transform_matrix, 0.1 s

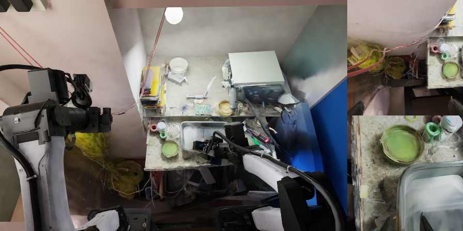R 263 -66 6, 25 69 -68, 97 -14 22, 29. L 272 265 273, 47 -3 -88, -2 -100 2, 92. Camera 6 26 784, 48 1 -88, -1 -100 -2
right matrix: -0.052 0.966 0.253 0.263 0.708 -0.143 0.692 -0.066 0.704 0.215 -0.676 0.006; gripper: 0.029
left matrix: 0.884 -0.022 0.468 0.272 -0.010 -1.000 -0.029 0.265 0.468 0.021 -0.883 0.273; gripper: 0.092

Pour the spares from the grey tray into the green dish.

right matrix: -0.061 0.968 0.245 0.263 0.713 -0.129 0.689 -0.067 0.698 0.217 -0.682 -0.004; gripper: 0.028
left matrix: 0.883 -0.022 0.468 0.272 -0.010 -1.000 -0.029 0.265 0.469 0.021 -0.883 0.273
